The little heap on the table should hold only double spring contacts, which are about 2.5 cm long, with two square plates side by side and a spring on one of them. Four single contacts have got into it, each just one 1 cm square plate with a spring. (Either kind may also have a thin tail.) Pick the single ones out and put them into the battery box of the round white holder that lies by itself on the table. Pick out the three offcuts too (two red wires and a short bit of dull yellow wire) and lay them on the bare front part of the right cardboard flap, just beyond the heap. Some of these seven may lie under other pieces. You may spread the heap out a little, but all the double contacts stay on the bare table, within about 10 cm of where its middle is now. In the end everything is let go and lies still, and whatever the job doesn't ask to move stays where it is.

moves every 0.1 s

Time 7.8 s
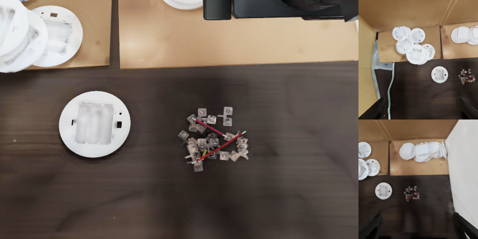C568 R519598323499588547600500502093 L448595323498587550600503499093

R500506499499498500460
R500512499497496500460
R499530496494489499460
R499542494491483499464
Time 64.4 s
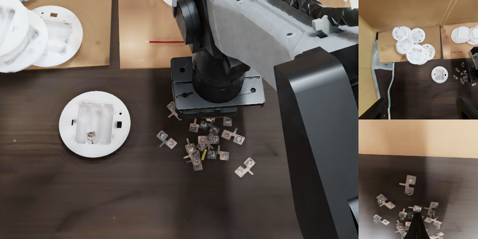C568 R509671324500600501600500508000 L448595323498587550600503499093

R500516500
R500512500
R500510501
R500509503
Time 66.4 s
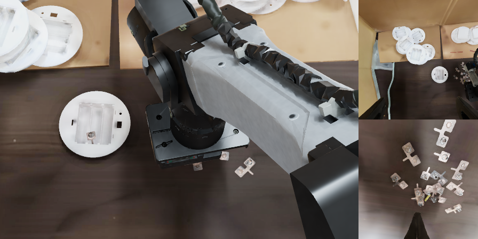C568 R503666309500600500598500519000 L448595323498587550600503499093

R501502501
R501502501
R501502500
R501502500
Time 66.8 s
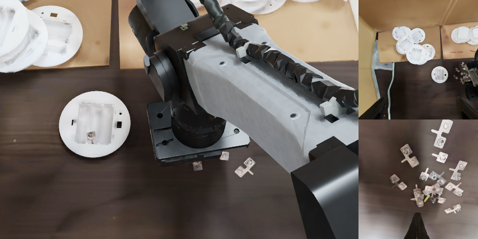C568 R504666309500600500599500517000 L448595323498587550600503499093

hold
hold
hold
hold
hold
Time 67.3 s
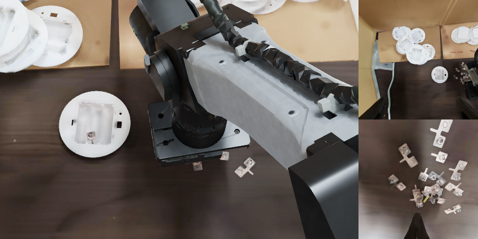C568 R504667309500600500599500517000 L448595323498587550600503499093

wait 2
R501505499
R501511499
R502516498
R501518498
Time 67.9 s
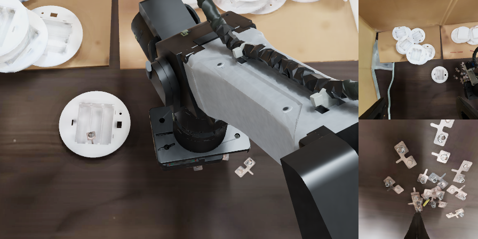C568 R504670309500600499599500516000 L448595323498587550600503499093

R500514500
R499511502
R499507502
R500507500
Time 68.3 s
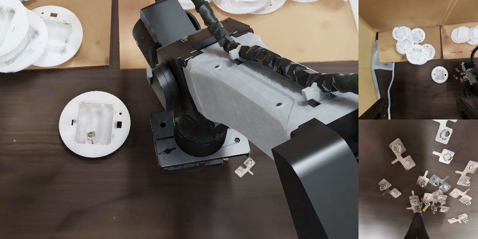C568 R504672309501600499599500516000 L448595323498587550600503499093

R499507499
R498507498
R496507494
R493507491
R491507487
R489507483
R489507481
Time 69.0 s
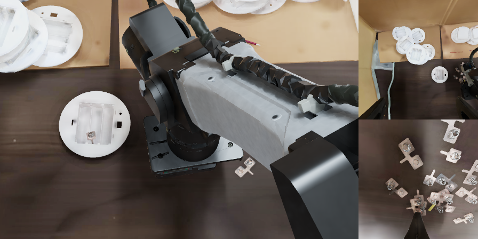C568 R502672308500600502599499516000 L448595323498587550600503499093

R490507479
R493506481497500500500
R496504485
R498499487
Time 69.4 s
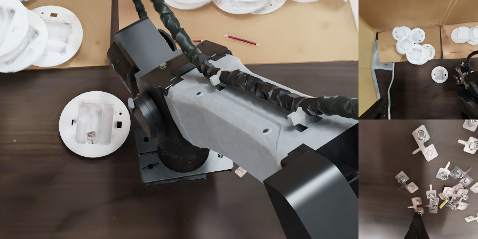C568 R500673305500600502599500516000 L448595323498587550600503499093

R500493487497500499500
R500483488497499499500
R501473489
R503475503
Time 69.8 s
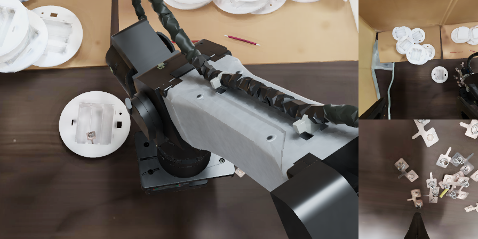C568 R500670303501600499599499516000 L448595323498587550600503499093

R506481516
R510491523
R513497524
R508499516499497499500
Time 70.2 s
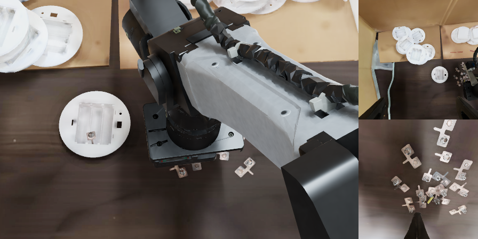C568 R503668310500600500599500514000 L448595323498587550600503499093

R503497508499496500500
R500496502500496500500
R499495501500497500500
R499495501
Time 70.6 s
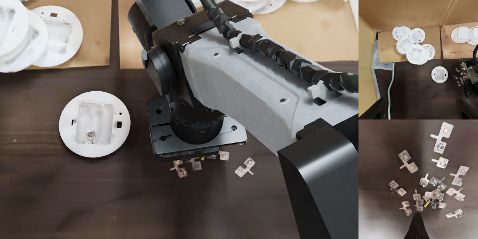C568 R503668311500600499599500515000 L448595323498587550600503499093

R499495501
R499496501
R499498500
hold
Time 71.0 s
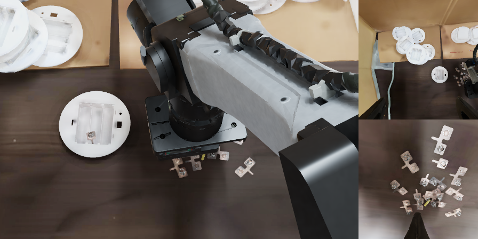C568 R503667311500600499599500517000 L448595323498587550600503499093

hold
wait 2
R502499494
R505499487
R505506487
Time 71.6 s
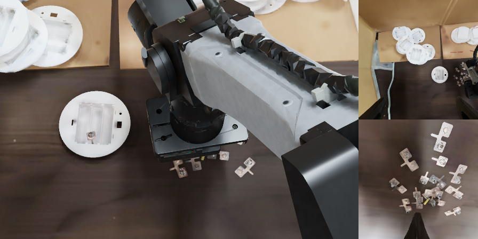C568 R504667310500600499599500517000 L448595323498587550600503499093

R505513489
R502518495
R501521499
R500520500
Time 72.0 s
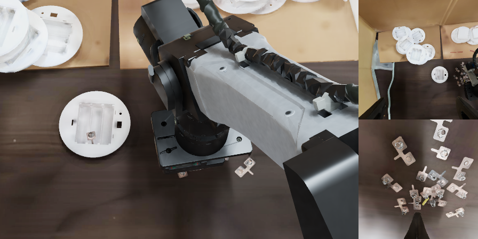C568 R505670308500600499599500517000 L448595323498587550600503499093

R500519499
R500513499
R500509499
R501507497
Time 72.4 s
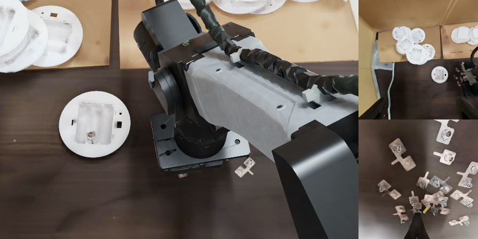C568 R504672309500600500599500517000 L448595323498587550600503499093

R502507494
R502508489
R502507485
R503507480
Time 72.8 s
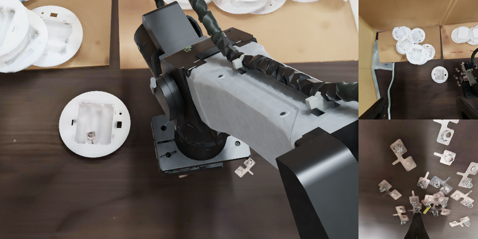C568 R504673308499600502599501517000 L448595323498587550600503499093

R504507475
R505507473497501498500
R505507473496501498500
R506507477496502498500
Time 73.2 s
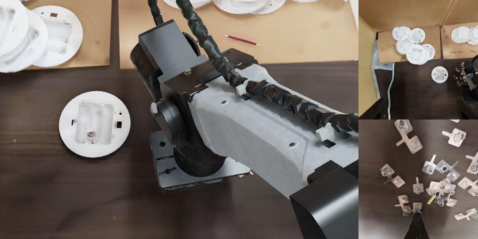C568 R504673304498600503598501518000 L448595323498587550600503499093

R506507480496502498500
R506502483496502498500
R506497485496501498500
R506485486496501498500
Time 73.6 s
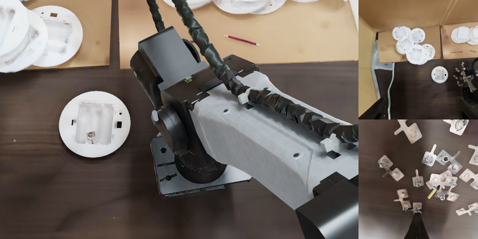C568 R505672302499600502598501517000 L448595323498587550600503499093

R505473488497501498500
R504476503498515499514
R503483518500528500510
R505495525499539500507
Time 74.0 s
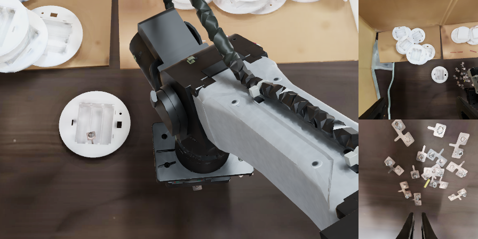C568 R504666303499600501600501509012 L448595323498587550600503499093

R508502527498545499500
R506502518498533499500
R503500510499521500500
R501498502500511500500
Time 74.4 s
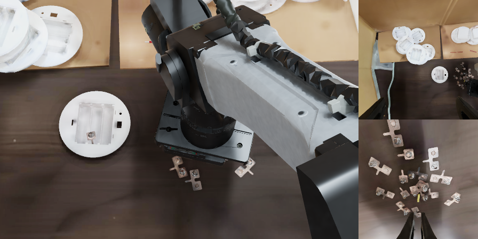C568 R506667309500600499597500476011 L448595323498587550600503499093

R501498501500506500500
R501499501500504499500
R501499501500503500500
R501499501
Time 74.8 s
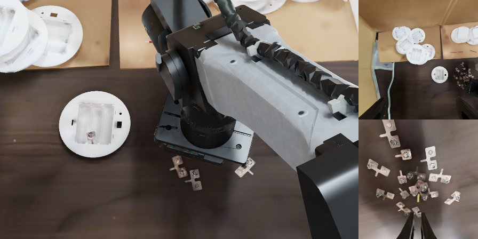C568 R506667309500600499596500472011 L448595323498587550600503499093

hold
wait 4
R500502499
R499505498500501500500
R498507497
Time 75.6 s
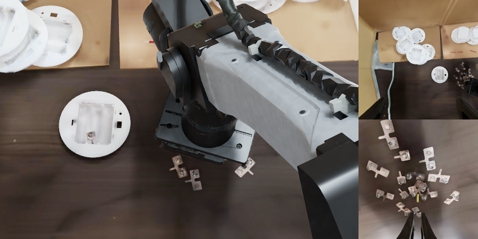C568 R506667310500600499595500470011 L448595323498587550600503499093

R498510496
R498513495
R499516495
R500516496
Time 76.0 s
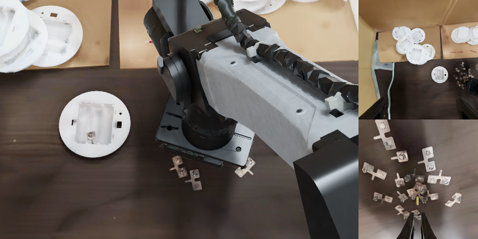C568 R506669309500600499595500468011 L448595323498587550600503499093

R499516497
R499513497
R499512497
R499511497
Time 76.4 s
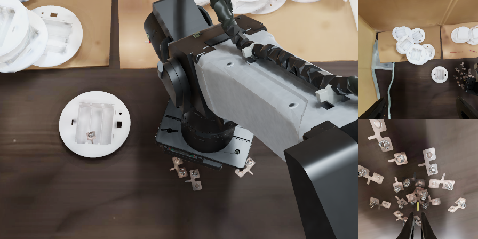C568 R506671310500600499595500468011 L448595323498587550600503499093

R500510496
R500508495
R500507495
R500507495
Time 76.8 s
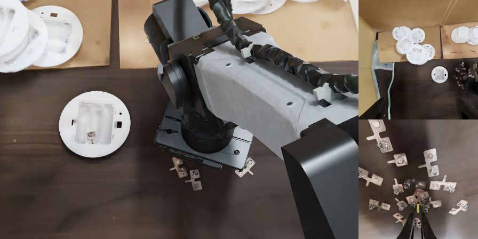C568 R506672310499600500595500468011 L448595323498587550600503499093

R500507495
R500505496
R499503498
hold
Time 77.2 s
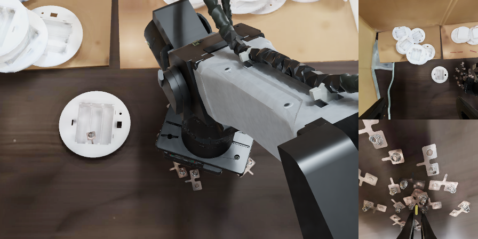C568 R506673309500600499595500469011 L448595323498587550600503499093

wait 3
R500500500
R501500502
R501500502
R502500503
R502500503
R501500503
R500500503
R500500503
R500500503
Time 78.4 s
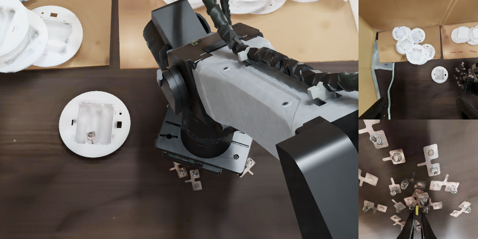C568 R506673309500600499595500469011 L448595323498587550600503499093

R500500503
R500500503
R500500503
R500501501500500500489
R500502500500500500489
R500498500
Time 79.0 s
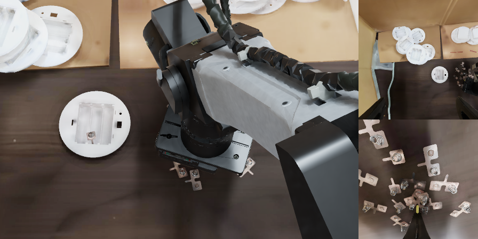C568 R506673309500600499595500469001 L448595323498587550600503499093

R500494500
R500482500
R501470500
R500471501
R500476503
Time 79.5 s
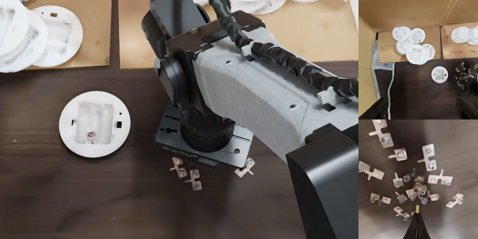C568 R506669309500600498595499469001 L448595323498587550600503499093

R501485500
R501489499
R500490501
R500490502
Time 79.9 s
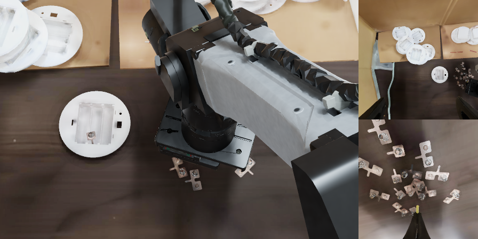C568 R506668308501600497595498469001 L448595323498587550600503499093

R499490504
R499492504
R499496502
hold
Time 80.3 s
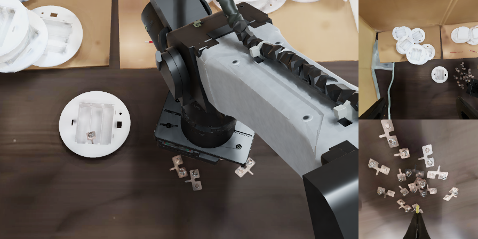C568 R506666309500600499595500469001 L448595323498587550600503499093

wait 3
R502500508500499500500
R503499517500498500500
R506499539500494500500
R510502557499490499500
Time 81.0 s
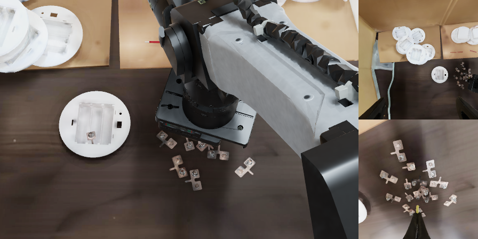C568 R506664317499600501595501470001 L448595323498587550600503499093

R513506569498487499500
R514507572498484498500
R513511562498484498500
R512515551497484498500
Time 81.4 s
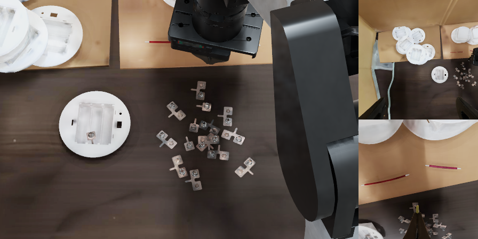C568 R509664342498600503598502480001 L448595323498587550600503499093

R510521527496488498500
R508525512495491498500
R505524500496494498500
R503521500497496499500
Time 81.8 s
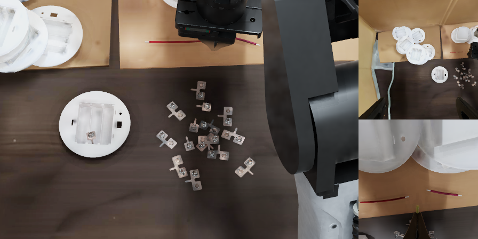C568 R510668347499600500599501487001 L448595323498587550600503499093

R503517501498498499516
R503516500498498499516
R503515500498499499512
R503514500
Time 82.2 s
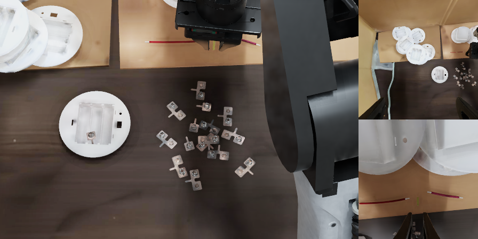C568 R510668347499600501599501488016 L448595323498587550600503499093

R503514499
R503514499
R503513499
R503509498
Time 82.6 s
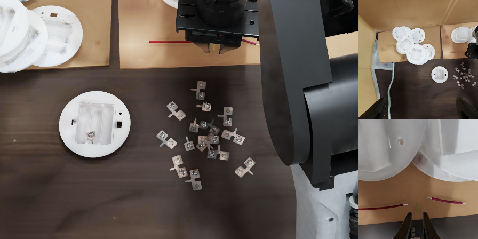C568 R510671348499600500599501489017 L448595323498587550600503499093

R502504498
hold
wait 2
R501493500
R500486500
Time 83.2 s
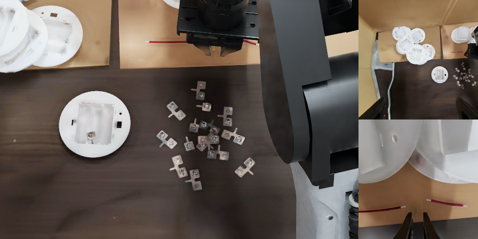C568 R511672347500600499599500489017 L448595323498587550600503499093

R500481500
R500476501
R495479483
R491484462502499500500
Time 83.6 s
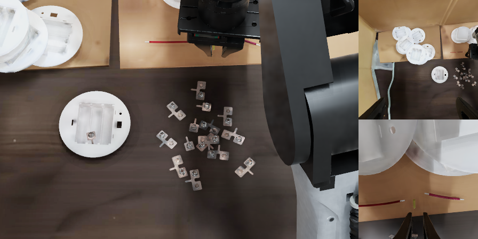C568 R511670346500600497599499489017 L448595323498587550600503499093

R488486445
R483486445504499501500
R485486471506500502500
R490489492506501502500
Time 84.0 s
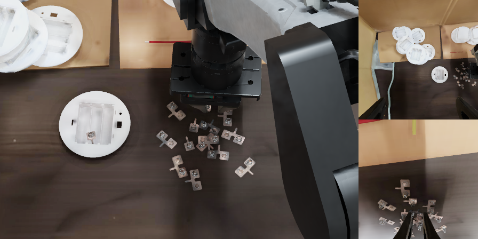C568 R509669326502600494600498493017 L448595323498587550600503499093

R493491506506502502500
R495492506505502502500
R496492504504502501500
R497492503503502501500
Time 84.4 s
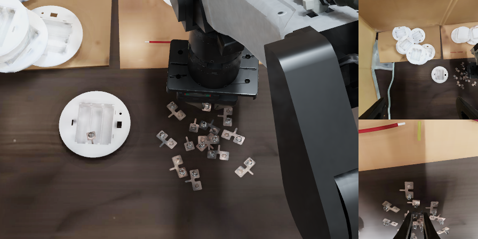C568 R508669327501600497600499492017 L448595323498587550600503499093

R498492502502501501500
R499493502
R499496501
R499498500
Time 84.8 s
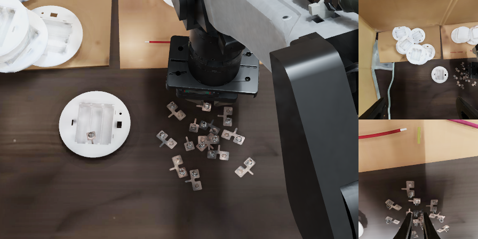C568 R508667327500600499600500491017 L448595323498587550600503499093

hold
hold
R499504500500502500500
R498509500500503500500
R498512501500504500500
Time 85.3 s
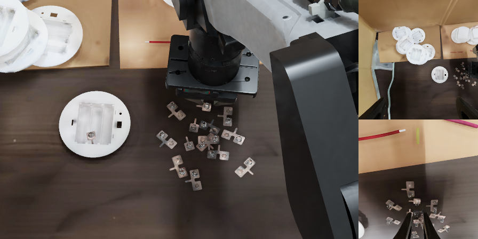C568 R508667328500600499599500489017 L448595323498587550600503499093

R498512500
R499515498
R499517497
R499519497
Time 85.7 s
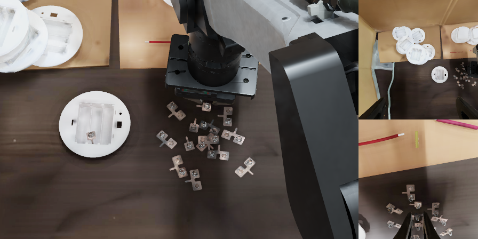C568 R508668328500600501599501486017 L448595323498587550600503499093

R499518497
R499519497
R500519496
R500518496497499499500
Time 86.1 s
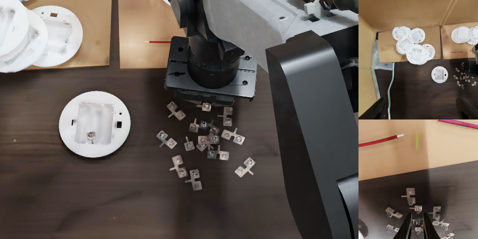C568 R508670328499600502599501486017 L448595323498587550600503499093

R500516496497499499500
R500514496
R500513495497499499500
R500513495497499499500
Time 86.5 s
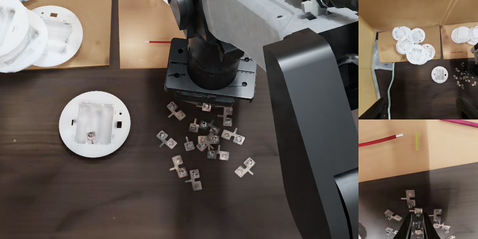C568 R508671328500600501599501486017 L448595323498587550600503499093

R500511495497499499500
R499507498
R499502500
hold
hold
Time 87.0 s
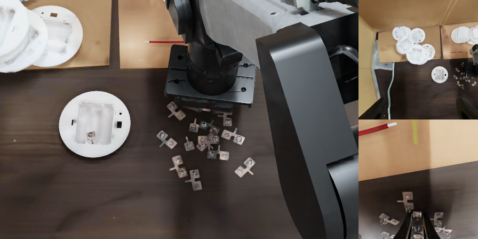C568 R508673327500600499599500486017 L448595323498587550600503499093

R499502500500500500491
R500503500500500500491
R500499499
R500495499
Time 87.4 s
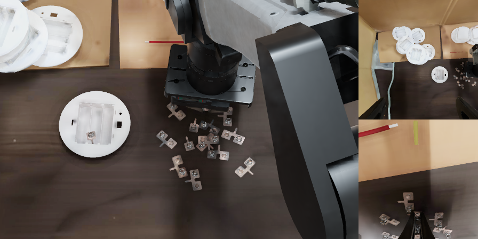C568 R508673327500600499599500487009 L448595323498587550600503499093

R500482499
R500470499
R500470500
R499474502
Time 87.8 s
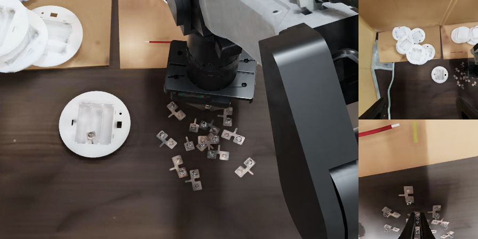C568 R508671327501600497599499487009 L448595323498587550600503499093

R500480501
R500485500
R499485502
R499485503
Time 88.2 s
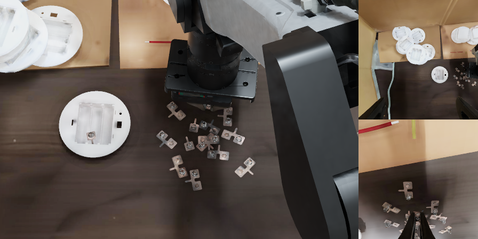C568 R508668326501600497599498487009 L448595323498587550600503499093

R498487504503500501500
R499491503
R500497501
R500500499
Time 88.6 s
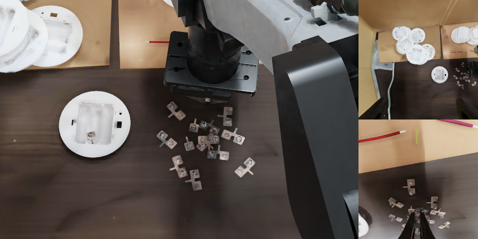C568 R508665327500600499599500487009 L448595323498587550600503499093

hold
hold
hold
R492500500500497501500
R483500499500494501500
